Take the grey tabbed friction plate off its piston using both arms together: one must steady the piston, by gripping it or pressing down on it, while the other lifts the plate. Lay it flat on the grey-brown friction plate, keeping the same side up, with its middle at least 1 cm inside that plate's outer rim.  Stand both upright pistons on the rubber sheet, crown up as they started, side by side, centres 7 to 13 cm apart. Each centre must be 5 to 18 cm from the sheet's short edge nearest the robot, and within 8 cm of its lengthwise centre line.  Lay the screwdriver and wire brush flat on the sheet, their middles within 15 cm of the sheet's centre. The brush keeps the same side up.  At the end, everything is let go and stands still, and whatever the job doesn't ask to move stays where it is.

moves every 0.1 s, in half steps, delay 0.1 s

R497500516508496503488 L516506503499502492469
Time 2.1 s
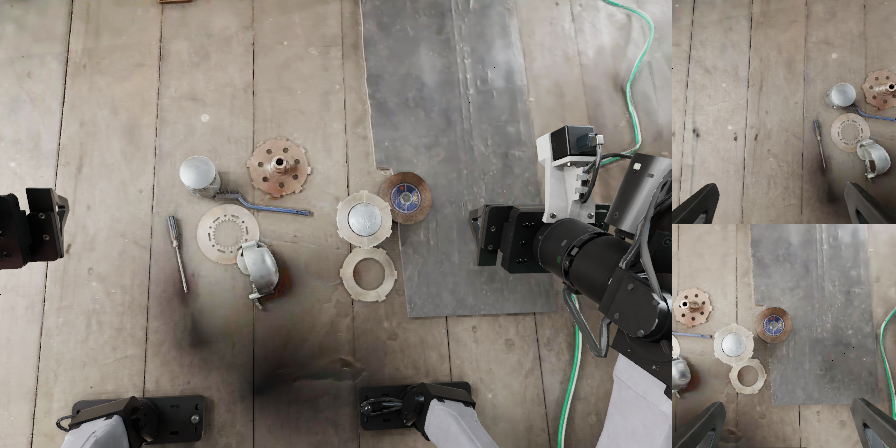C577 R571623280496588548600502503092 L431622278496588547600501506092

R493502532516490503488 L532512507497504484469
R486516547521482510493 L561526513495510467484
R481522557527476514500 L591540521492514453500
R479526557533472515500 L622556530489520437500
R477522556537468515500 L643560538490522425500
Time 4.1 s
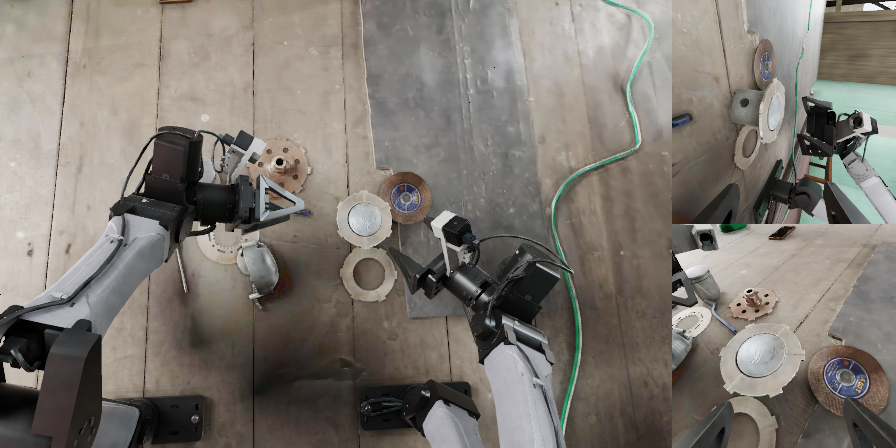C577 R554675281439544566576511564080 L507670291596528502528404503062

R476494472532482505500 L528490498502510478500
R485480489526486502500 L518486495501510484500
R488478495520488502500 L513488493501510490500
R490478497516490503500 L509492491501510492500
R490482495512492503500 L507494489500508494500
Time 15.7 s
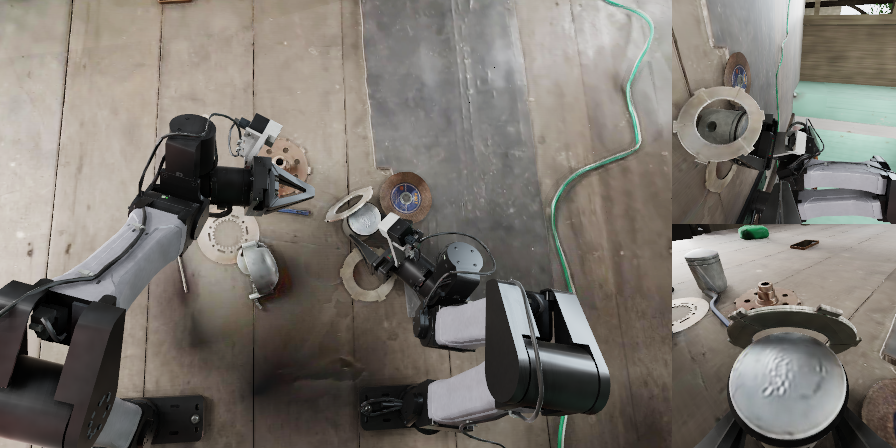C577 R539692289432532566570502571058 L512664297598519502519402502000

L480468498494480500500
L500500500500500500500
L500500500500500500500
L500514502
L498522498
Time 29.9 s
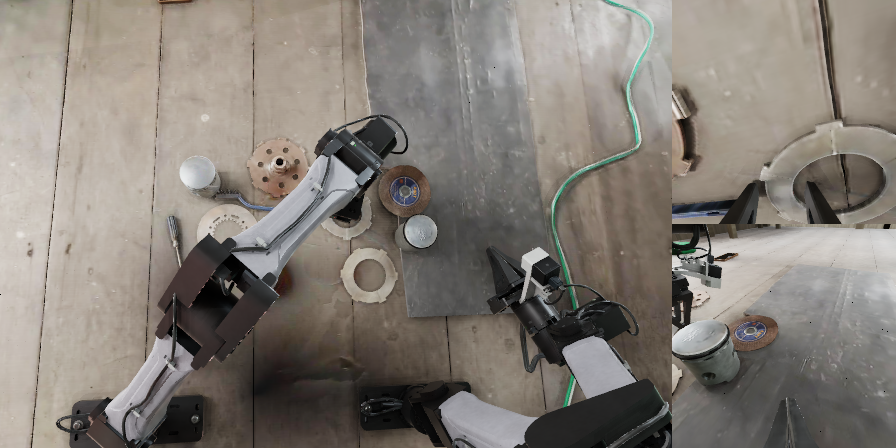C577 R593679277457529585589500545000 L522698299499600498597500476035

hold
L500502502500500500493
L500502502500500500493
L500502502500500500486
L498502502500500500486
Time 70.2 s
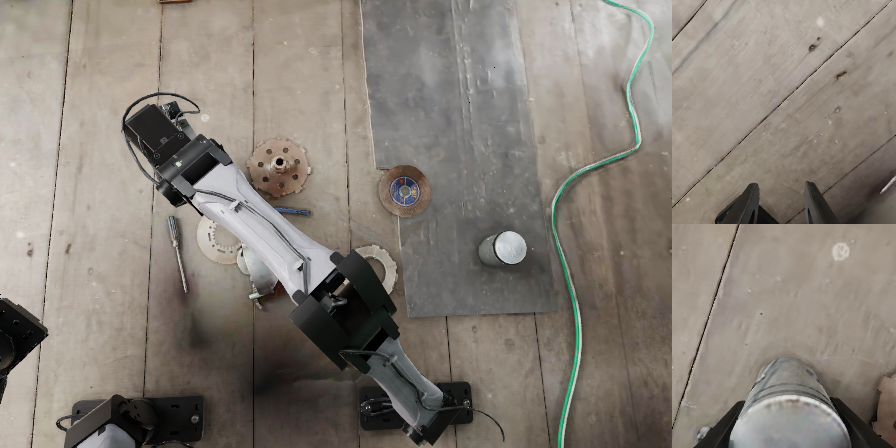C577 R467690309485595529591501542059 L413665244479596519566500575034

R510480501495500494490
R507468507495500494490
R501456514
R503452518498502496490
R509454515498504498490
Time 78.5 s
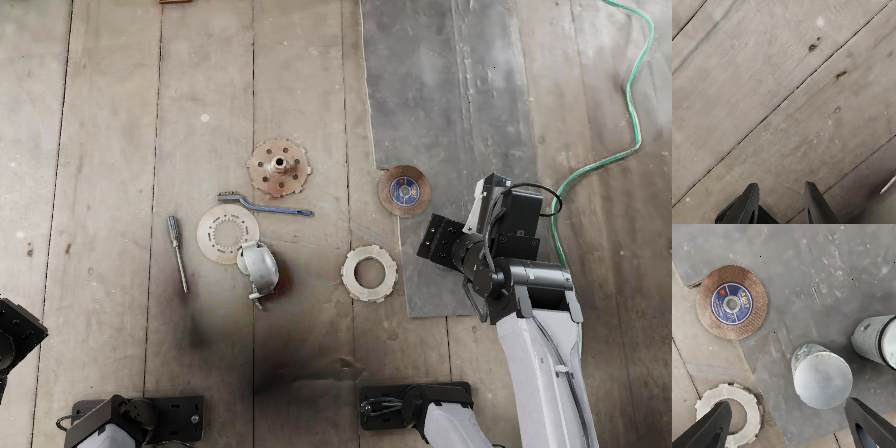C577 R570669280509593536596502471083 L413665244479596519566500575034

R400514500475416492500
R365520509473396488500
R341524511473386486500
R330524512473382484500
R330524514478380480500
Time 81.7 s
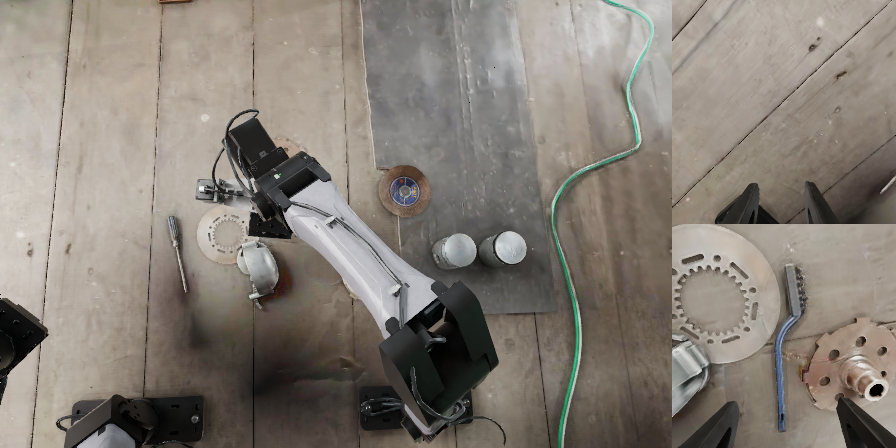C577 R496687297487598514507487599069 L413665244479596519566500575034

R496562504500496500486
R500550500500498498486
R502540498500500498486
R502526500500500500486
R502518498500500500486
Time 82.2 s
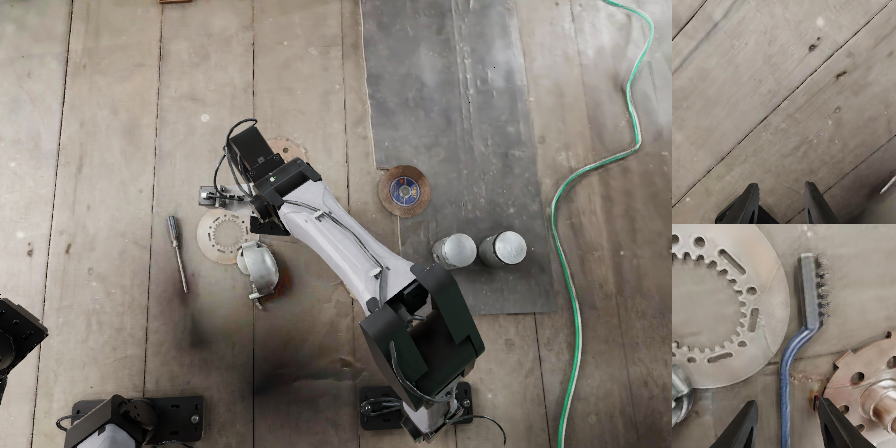C577 R495695297488599512505489599042 L413665244479596519566500575034

R502514498500500500486
R504514498500500500492
R504514498
R504514496
R502512498
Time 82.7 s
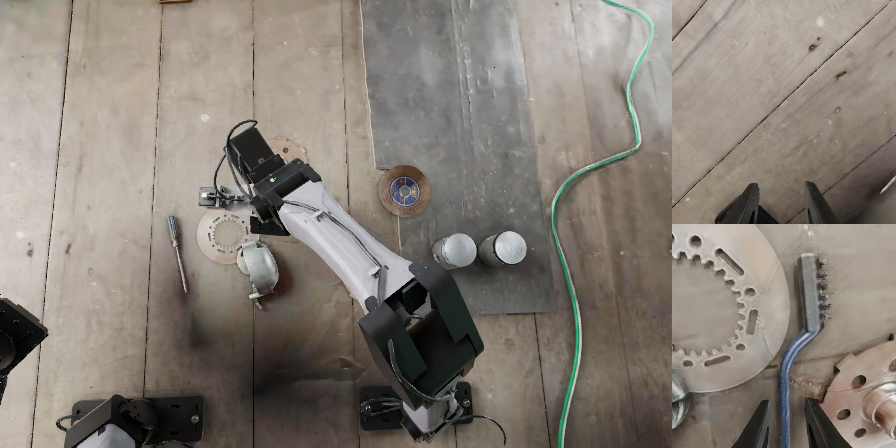C577 R495696297488599512505488599026 L413665244479596519566500575034

R502506500
hold
hold
hold
hold
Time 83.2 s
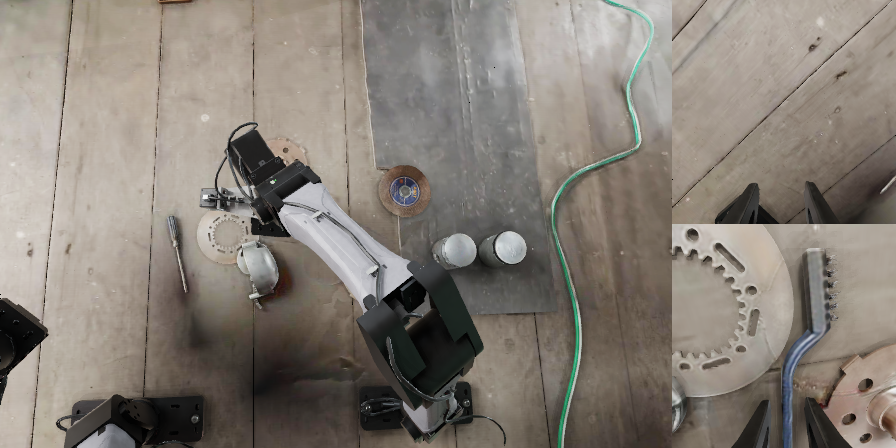C577 R495697297488598512505488599026 L413665244479596519566500575034

R500504500
R500506500
R500508500
R500510498
R500510498
R500510500
R502510500
R500510500
R500510500
R500510498
R500510500
R500510498
R500510500500500500493
R500510500500500500493
R502510500500500498486
R502510500500500498488
R504508500500502498490
R504508500500502498493
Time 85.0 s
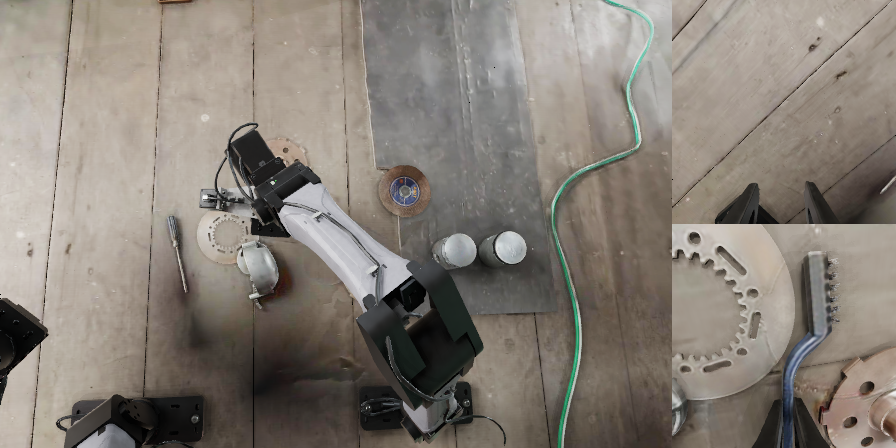C577 R495698297487598512505488599009 L413665244479596519566500575034

R504508500500502498494
R504508500500502498495
R504508500
R504508500
R504508500
R504508500
R504508500
R504508500
R504508500
R504508500
R504508500
R504508500
R504508500
R504508500
R504508500
R504508500
R508498495498502496492
R513488489495502494492
R515466489495502494492
R515444489495504494492
R521424494496510494492
R524406500498514496492
R537396511504522498492
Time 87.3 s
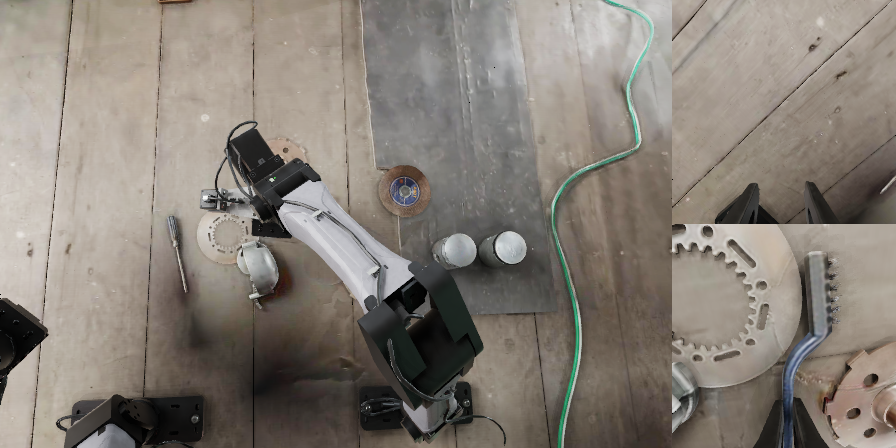C577 R496696296489599509505492600008 L413665244479596519566500575034

R553388518506528500492
R574386528510532501492
R585388535512534503492
R595400536510542501492
R602412532510550499492
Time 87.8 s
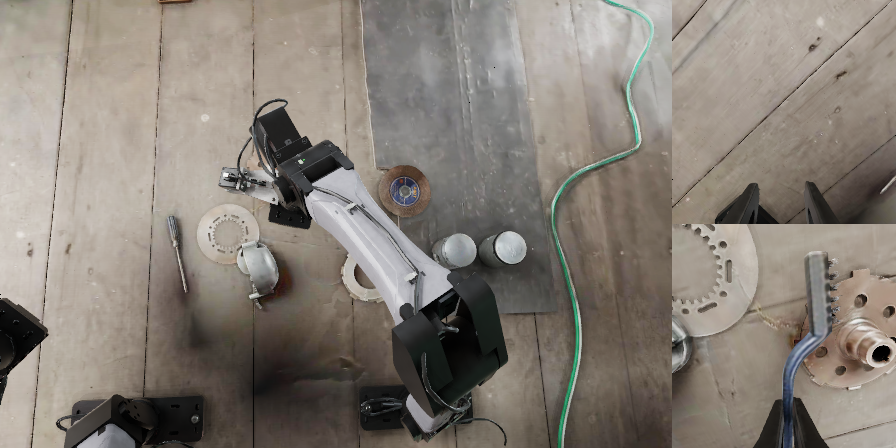C577 R506686300490599510520492598008 L413665244479596519566500575034

R614426531508554499492
R624432530508556499492
R636440529508556497492
R643450524504556494492
R641456519502552494492
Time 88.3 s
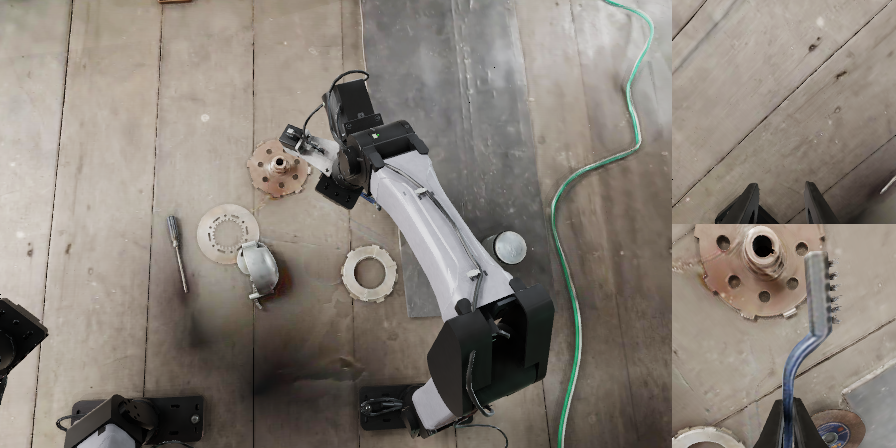C577 R528681308492599515550491586008 L413665244479596519566500575034

R639458517502550494492
R637458517502550494493
R637458519502550494493
R634458525502552494492
R634462531502552494493
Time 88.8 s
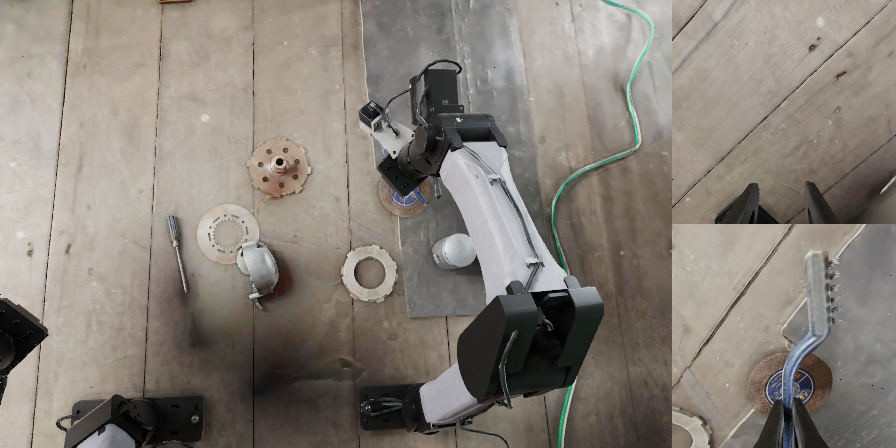C577 R555680313498599516575491566008 L413665244479596519566500575034

R634474531500554494493
R633486523496556494493
R627490520495556494493
R619490522496556494493
R607494521498550494493
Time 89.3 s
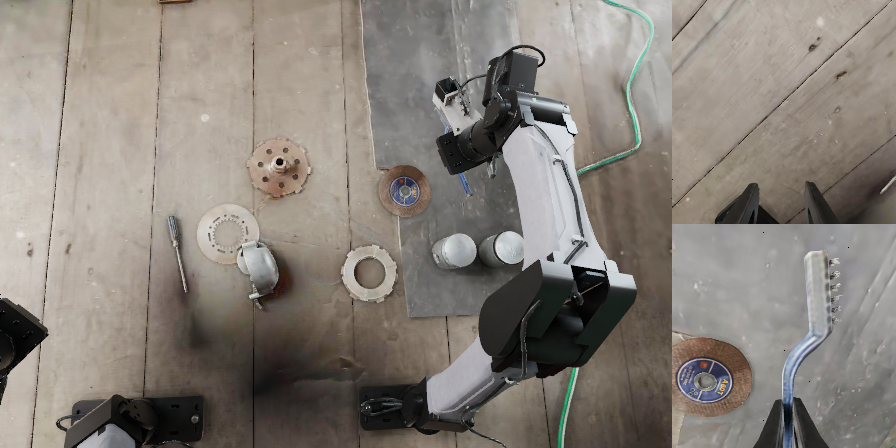C577 R581680321503599517592490538008 L413665244479596519566500575034

R597498516498544494493
R589506515500538494493
R585512517500534494493
R571520516503530492493
R561524519505528492493
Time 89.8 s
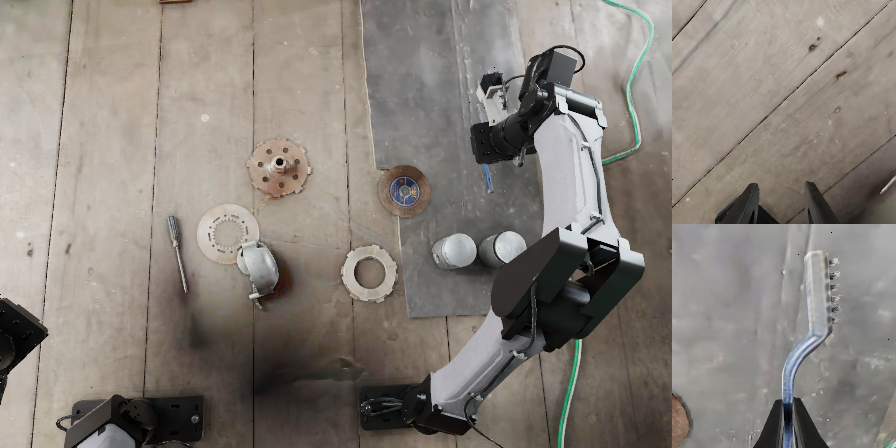C577 R597686325506599515598491516008 L413665244479596519566500575034

R543524516505522492493
R533526515507518491493
R526520506503514492493
R520518496501512492493
R518508495498510494493
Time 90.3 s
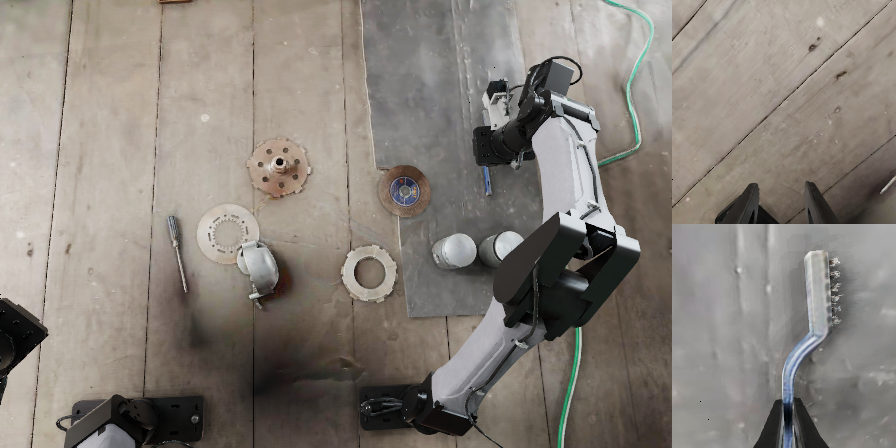C577 R601694326508599514599491508008 L413665244479596519566500575034

R518502495498508494493
R520492500501508492493
R520492500501508492493
R520492498501508492493
R518492497499508492493
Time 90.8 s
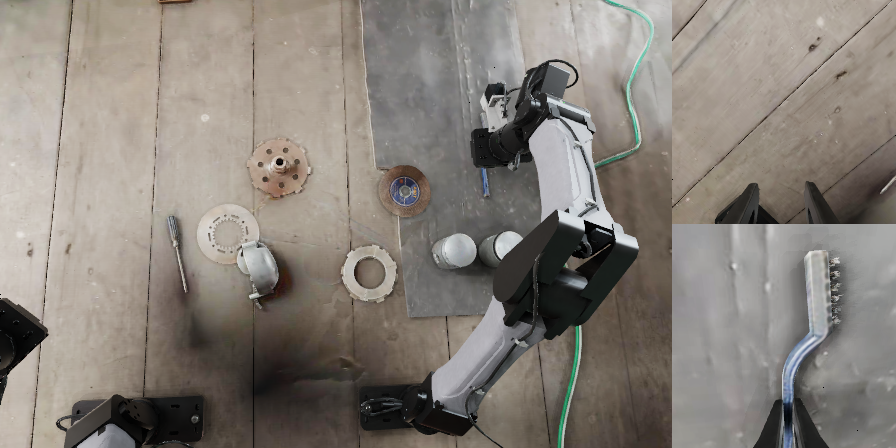C577 R601696326508599514599491507008 L413665244479596519566500575034

R516492497498506494493
R512492499500504496493
R508492501
R504494500
R500494502
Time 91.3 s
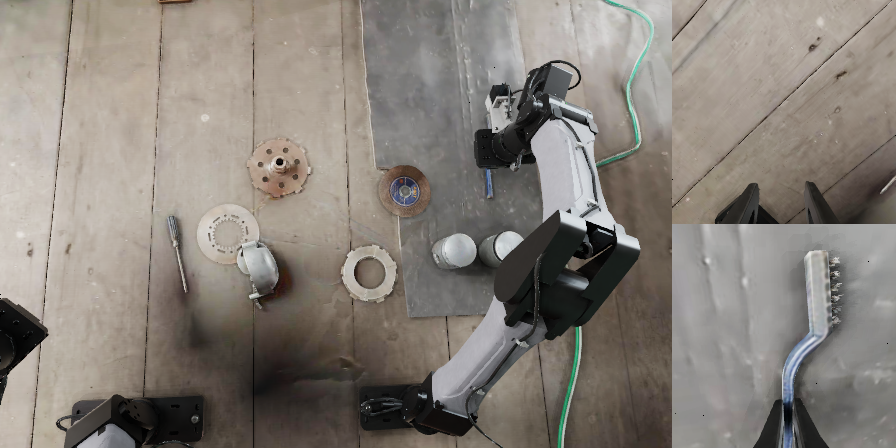C577 R604695325511599513599488504008 L413665244479596519566500575034

R498494502
R498494502
R498494502
R498494502
R498494502
R498494502
R498494502
R498494502
R498494502
R498494502
R498494502
R498494502
R500494502
R500494502
R500494502500500500519
R500494504502500500519
R500496504502500500515
hold
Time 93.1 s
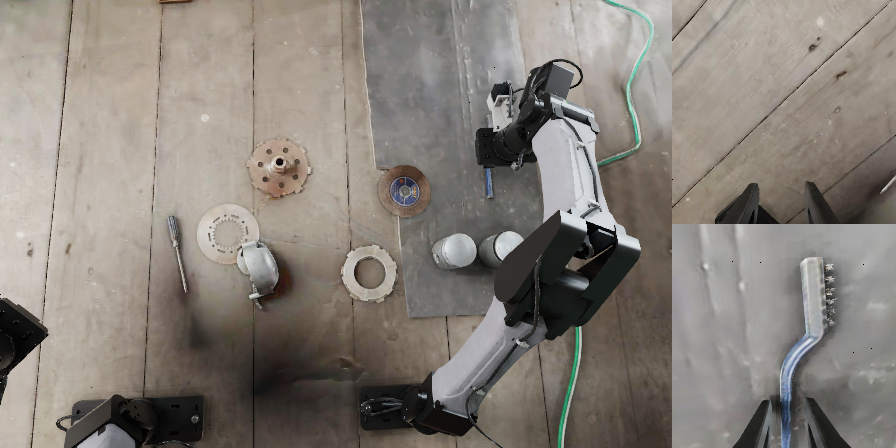C577 R604695326511598513599488504025 L413665244479596519566500575034

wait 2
R497486492496500502500
R495472484494500502500
R493452487
R491436491498500500500
R478436494504500500500
R464442495508502501500
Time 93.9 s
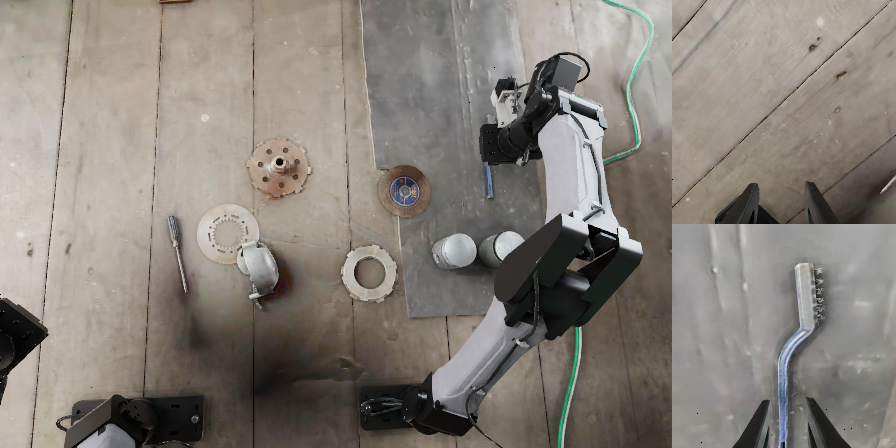C577 R604689326511598513599488504025 L413665244479596519566500575034

R433458487508500501500
R408478476506500502500
R375498462504498504500
R359504462508500505500
R345504459510500505500
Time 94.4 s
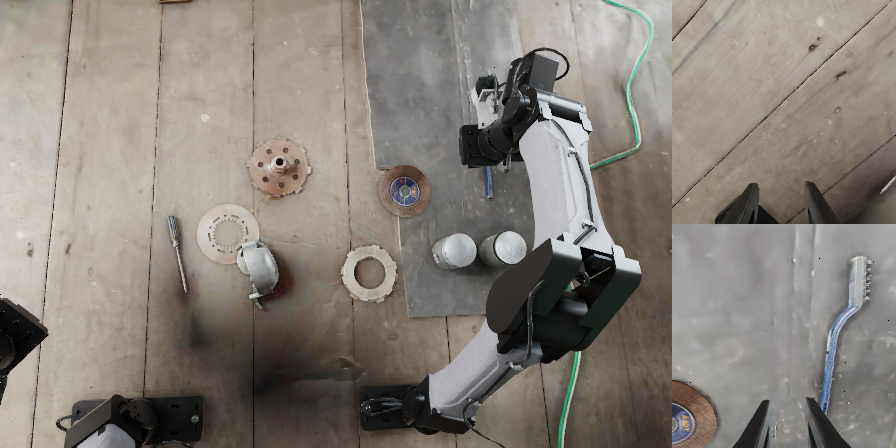C577 R585685320509599514599490507025 L413665244479596519566500575034

R341498461512502505500
R341498459512504505500
R343502455509504507500
R345506451508506505500
R347508452508506505500
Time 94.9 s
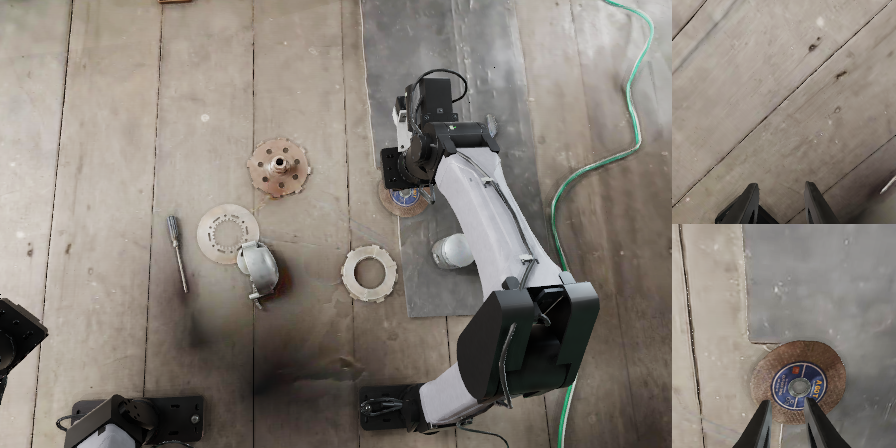C577 R549685310504598517599494514025 L413665244479596519566500575034

R348508450508506503500
R350508450506508502500
R352506450506508502500
R354508450506508502500
R353510456506506500500
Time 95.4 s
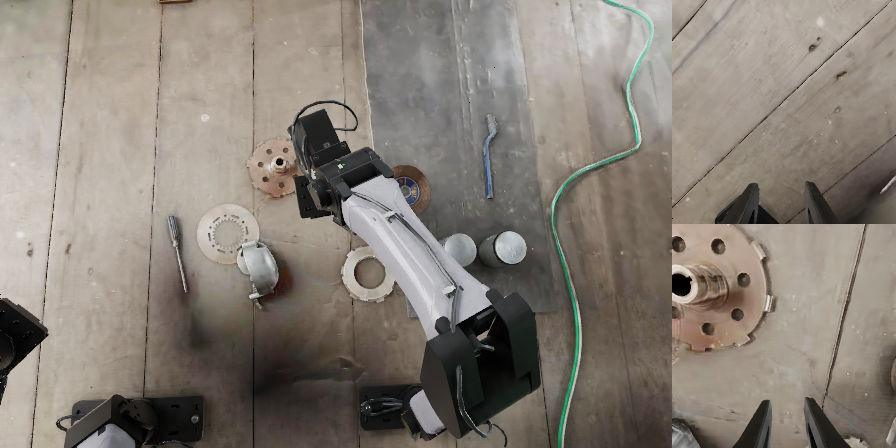C577 R518685299499598519598497519025 L413665244479596519566500575034

R353516458504506498500
R357530454500506494500
R362536447499506492500
R370534447497506490500
R376532448499504490500
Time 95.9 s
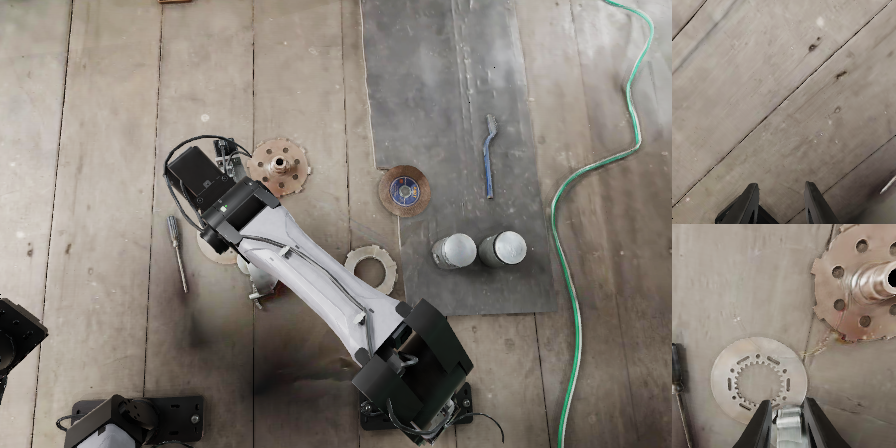C577 R482683290492597524597502524025 L413665244479596519566500575034

R395530457499504490500
R415530465499504490500
R446530478499504490500
R467530487501504490500
R496532494501504488500
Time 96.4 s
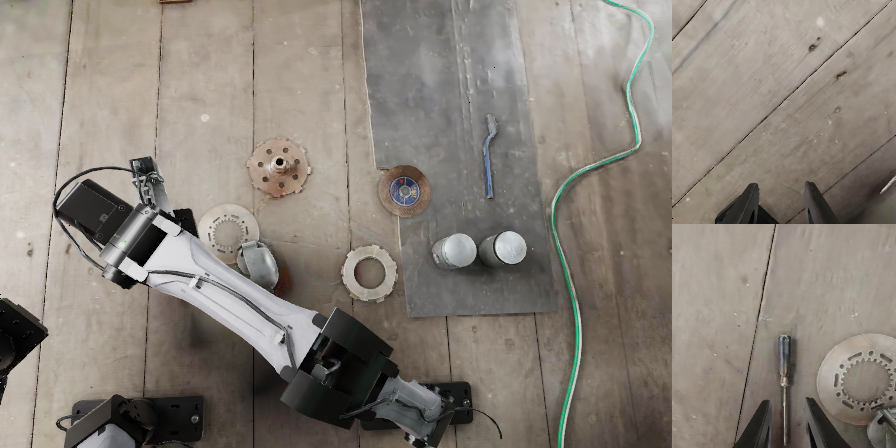C577 R456682282486596525596507527025 L413665244479596519566500575034

R510534499499504486500
R518538501499504486500
R516536503499504486500
R516538503499504486500
R516538503499504486500
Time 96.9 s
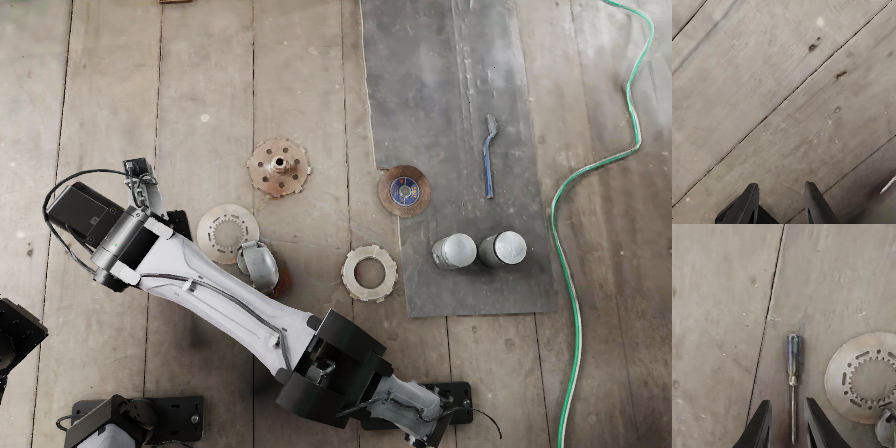C577 R455682282487596526596506526025 L413665244479596519566500575034

R516534501499502488500
R512520499499502492500
R506506500
hold
hold
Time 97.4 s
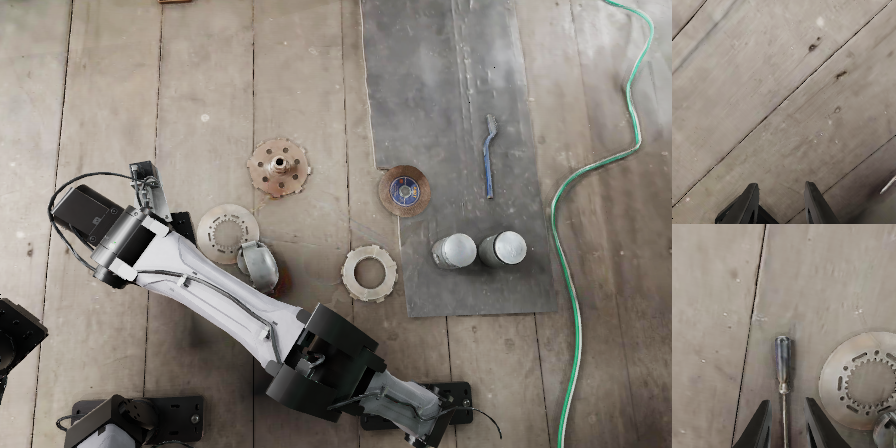C577 R457686282492596525597501525025 L413665244479596519566500575034

hold
hold
R492514505502496502515
R483526511504494504515
R483544517502492504508
R484560519502492502500
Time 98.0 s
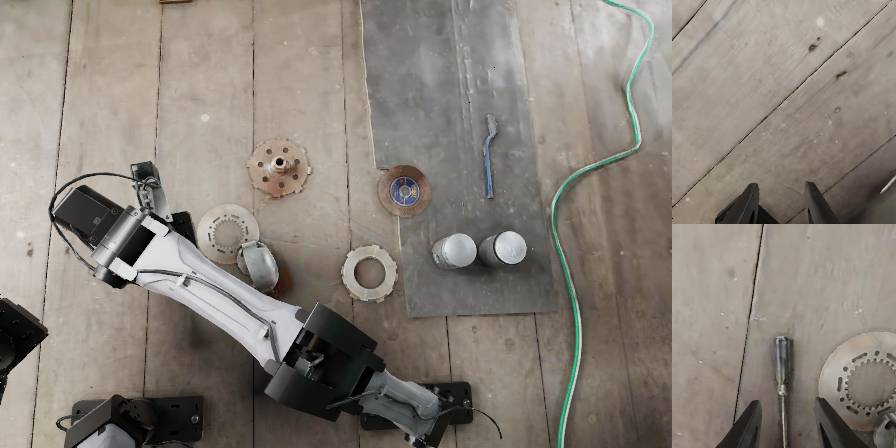C577 R456688283493596525597501525040 L413665244479596519566500575034

R487558515502494502500
R493552513
R495538512502496502500
R497528512
R495520512
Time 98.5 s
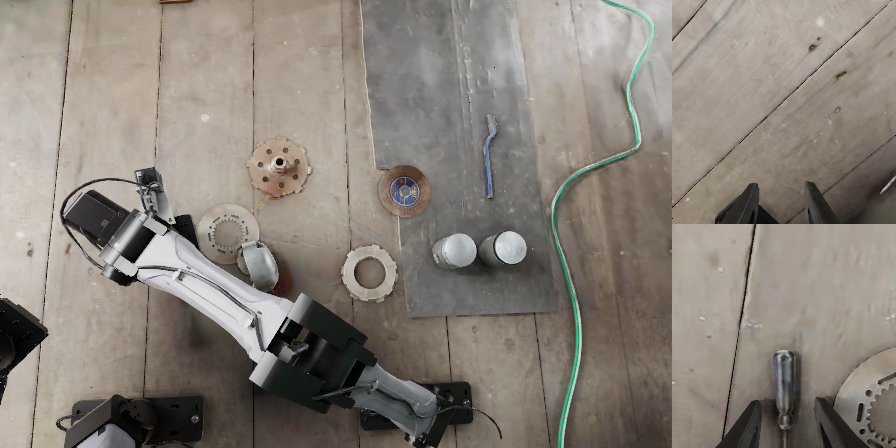C577 R456696283494597524597499526040 L413665244479596519566500575034

R497516510
R495512510
R497510510
R497510508
R497512508
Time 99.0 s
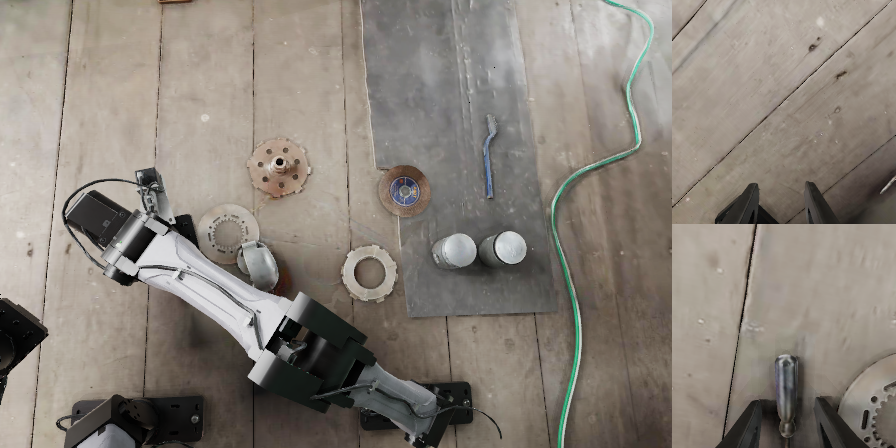C577 R456697283493597525596500526040 L413665244479596519566500575034

R497510508
R500510506
R502508504
R504510502
R504508500
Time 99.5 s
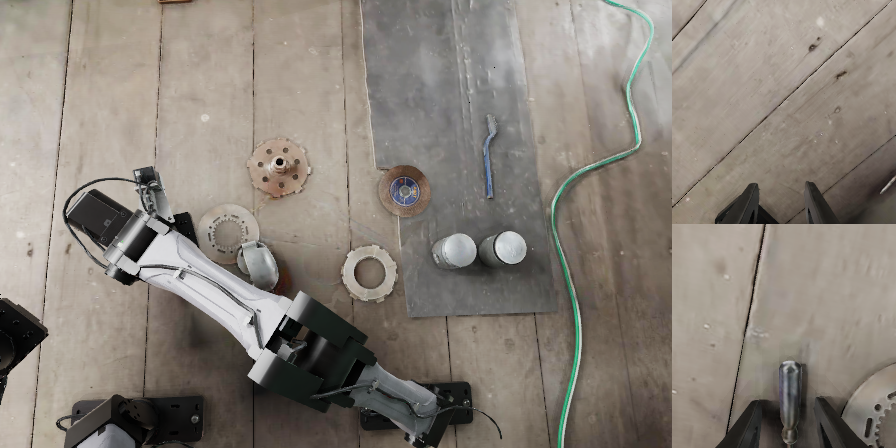C577 R455697284492596526596501528040 L413665244479596519566500575034

R504508500
R504508500
R506508500498500498493
R506508498496500498493
R506508498496500498486
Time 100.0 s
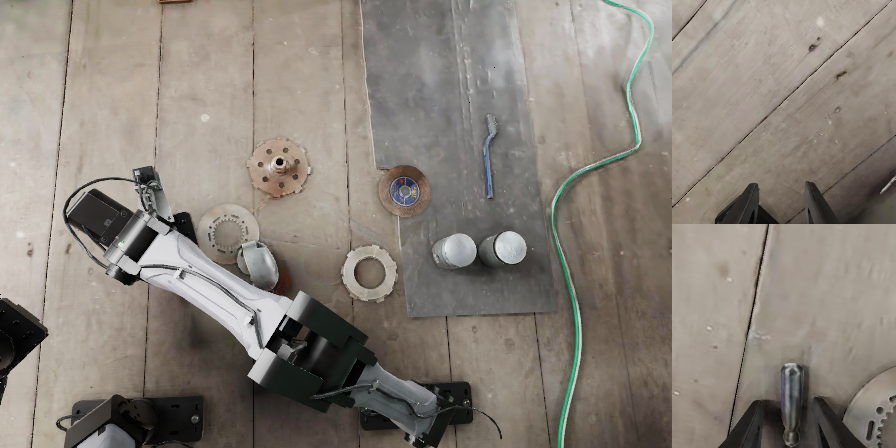C577 R455697284491596526596501528036 L413665244479596519566500575034

R508508497496500498486
R508508497496500496486
R508508495496500496487
R508508495496500496489
R508508495496500496491
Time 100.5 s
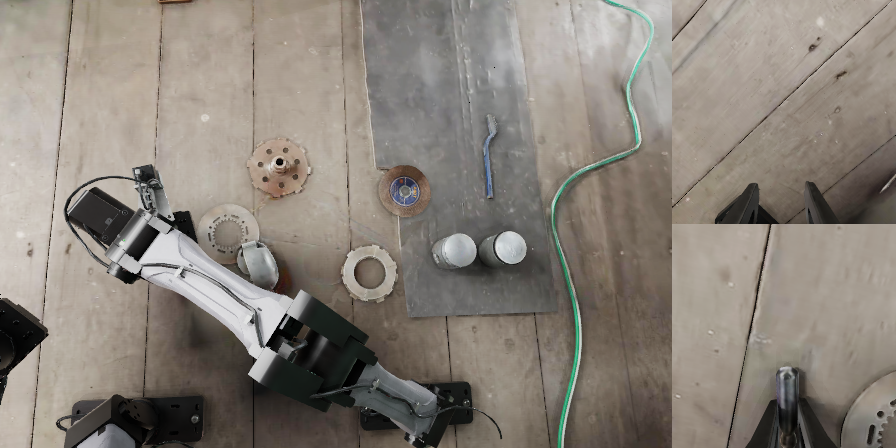C577 R455698285490596527596502528014 L413665244479596519566500575034

R508508495496500496495
R506508495496500498495
R506506495496500498495
R506506496
R506506496
R506508495
R506506495
R506506496
R506508496
R506506495
R506508495
R506506495
R506508496
R506508496
R506506495
R513498491496500494490
R517488489495500492490
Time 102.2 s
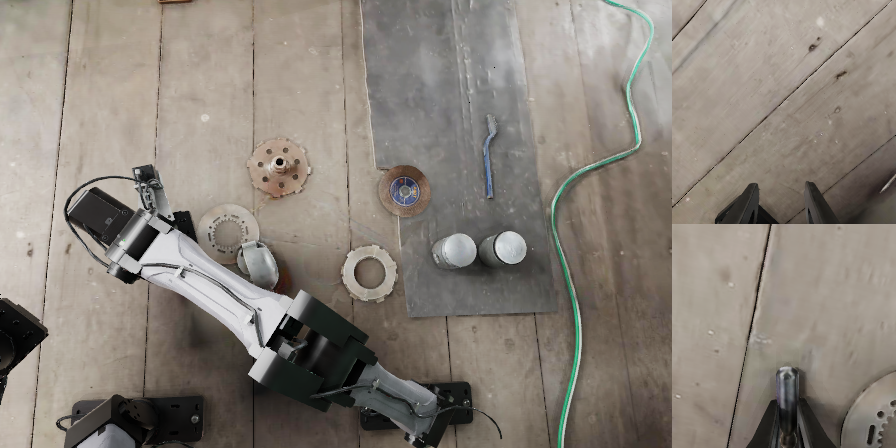C577 R455698285490596527596502528014 L413665244479596519566500575034

R519466488493500491490
R521446488493500491490
R520424496496500496490
R512406503
R519394512504500506490
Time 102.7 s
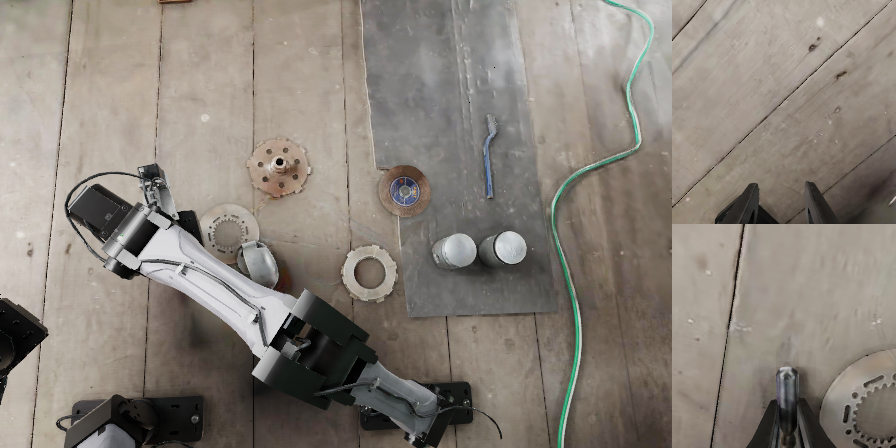C577 R459695284497597523596496527014 L413665244479596519566500575034

R524376520505502510490
R542366529507502515490
R553348536511502519490
R569348544512500521490
R585366541511500519490
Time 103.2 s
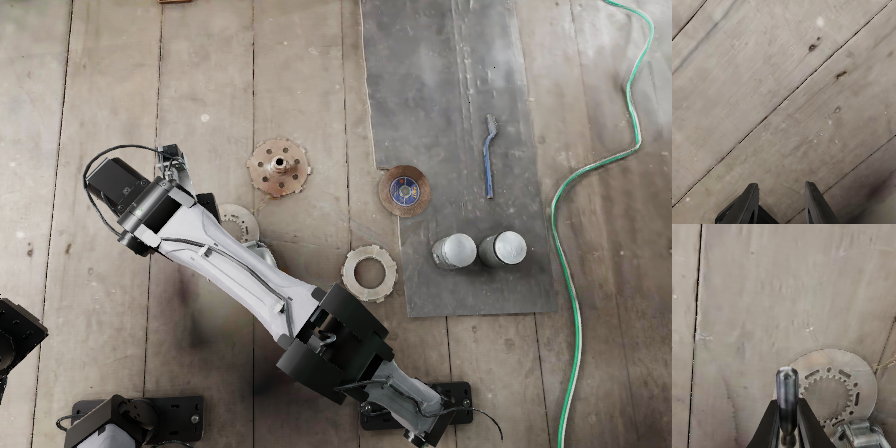C577 R470684291498597523597496524014 L413665244479596519566500575034

R593396540507500517490
R595418542507500515490
R593430546509498517490
R588432547511496517490
R586430551514496519490
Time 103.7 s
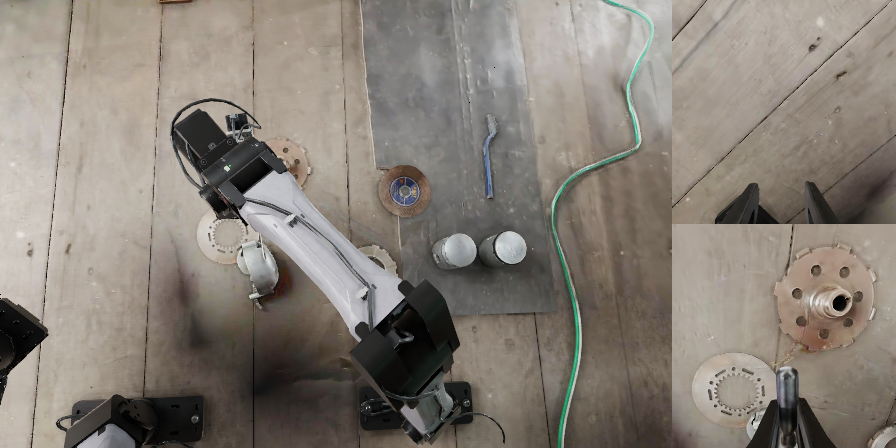C577 R494679299502598520598494519014 L413665244479596519566500575034

R584430555516496519490
R584432555516494519490
R584434555517494517490
R584436555517494517490
R586438555519494516490
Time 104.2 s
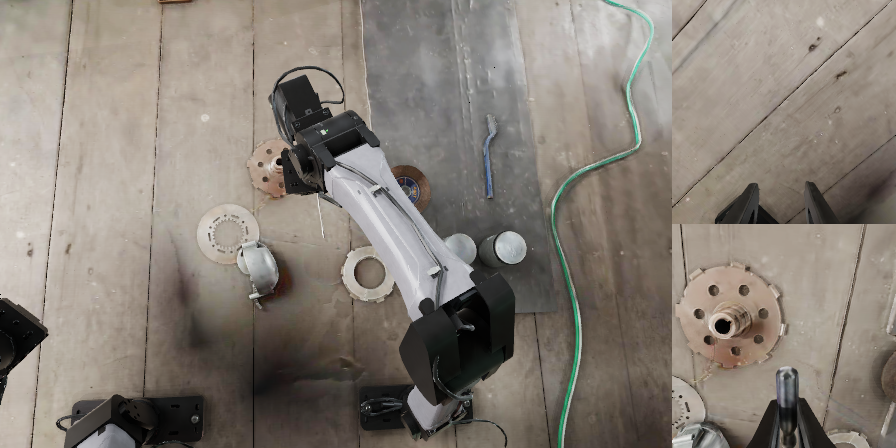C577 R519678308502598517599495514014 L413665244479596519566500575034

R586436555519494516490
R588436557519494514490
R586436559519494514490
R587436563521494514490
R585438571521496512490
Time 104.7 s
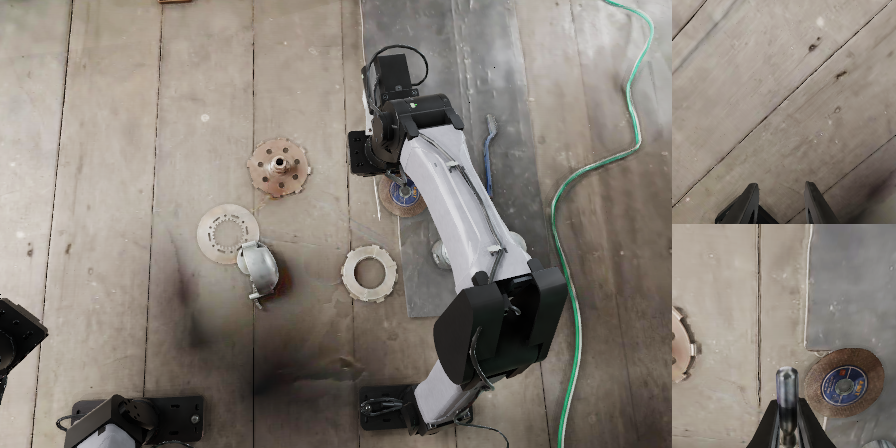C577 R543678316501599516599497510014 L413665244479596519566500575034

R586448573519496510490
R586468573517496509490
R587486567513496509490
R583496565513496507490
R577498568517496507490
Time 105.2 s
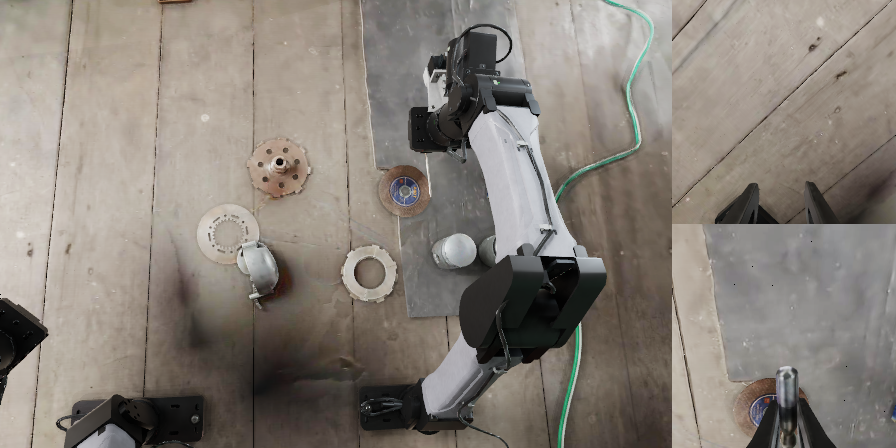C577 R567678327500598520600499505014 L413665244479596519566500575034

R561504565520496506490
R551510568522496506490
R535514567524496504490
R525514568526496504490
R509510557524496504490
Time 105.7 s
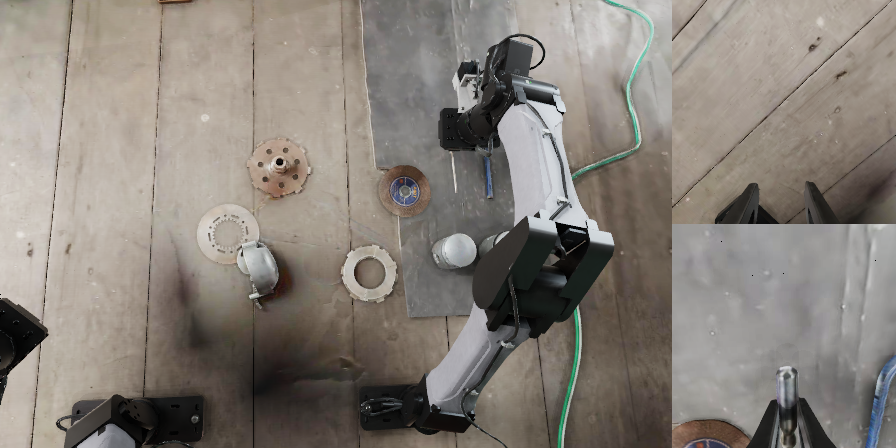C577 R582689332500598518600499502014 L413665244479596519566500575034

R500512548522496504490
R491510533518496505490
R486510523512496505490
R486496525512496505490
R486492525512496505490
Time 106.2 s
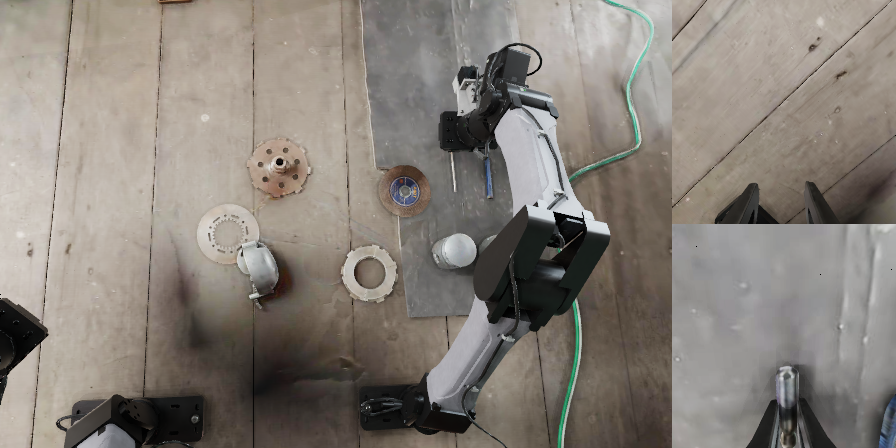C577 R585695334500598521600499503014 L413665244479596519566500575034

R486490523512496505490
R486492523512498505490
R486490523512498505490
R486490523512498505490
R486490519510498505490
R487490517510498505490
R489490515508498505490
